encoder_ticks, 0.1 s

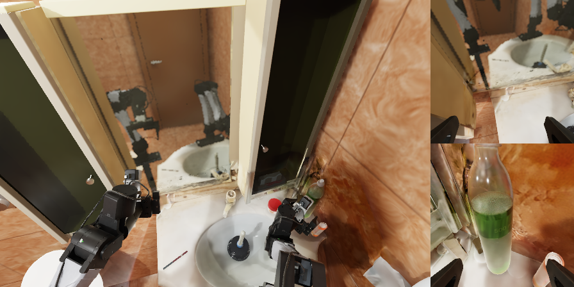R joints -18 78 18 45 37 8, 293 -425 139, 55 -80 -23, -82 -57 3, 90. L joints -23 53 67 -48 -19 -13, 280 176 316, 84 1 -54, 0 -100 -1, 92. Camera -69 -60 895, 71 -1 -71, -3 -100 -1
1847,2935,2251,2555,2471,2136,90,1785,2651,2807,1496,1831,1903,92

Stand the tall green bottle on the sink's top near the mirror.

1866,2974,2270,2636,2511,2114,90,1785,2651,2807,1496,1831,1903,92
